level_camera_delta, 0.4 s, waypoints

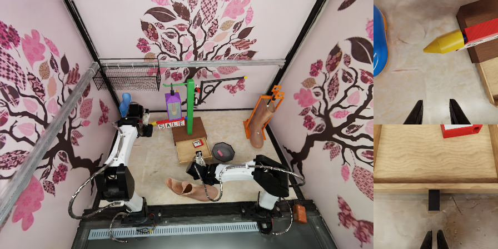R 75 864 370, -12 79 60, 98 -1 20, 4. L -225 693 513, 5 88 47, 99 0 -11, 33. Camera 911, 0 77 64, 100 0 0

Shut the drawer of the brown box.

R487511543501495500499 L500500500500500500501
